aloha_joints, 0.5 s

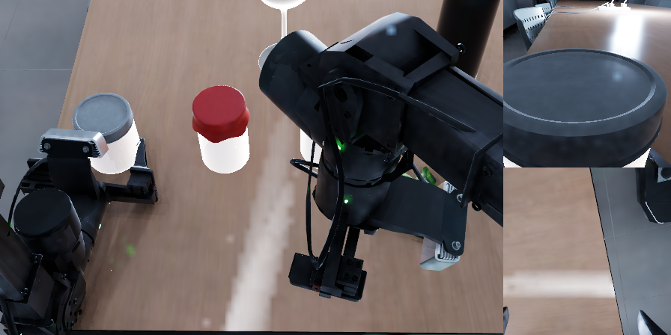R joints 40 119 117 -83 -2 144, 314 -32 145, 2 7 -100, -97 24 -1, 86. L joints -7 135 51 82 1 1, 523 248 26, 99 -11 -6, -11 -99 -1, 86. Camera -1 5 705, 58 6 -81, 4 -100 -5
[-0.115, 2.355, 0.893, 1.425, 0.012, 0.012, 0.99, 0.699, 2.071, 2.034, -1.449, -0.032, 2.515, 0.99]

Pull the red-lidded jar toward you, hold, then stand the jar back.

[-0.151, 2.228, 0.608, 1.579, 0.040, 0.017, 1.00, 0.699, 2.071, 2.034, -1.449, -0.032, 2.515, 1.00]
